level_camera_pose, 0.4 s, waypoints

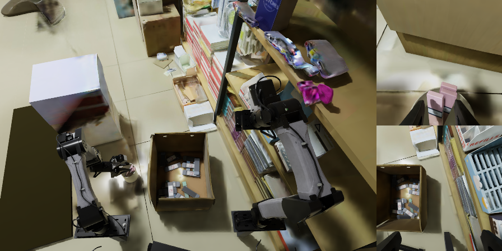R 234 669 452, -2 88 48, 100 0 4, 92. L -325 1186 490, 82 53 23, 28 -2 -96, 35. Camera 837, 1 84 55, 100 -1 0
R558667363498588548600500504092 L419796373582553523528498404035

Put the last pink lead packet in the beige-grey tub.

R559667363498588548600500504092 L416769375575559528537498407043
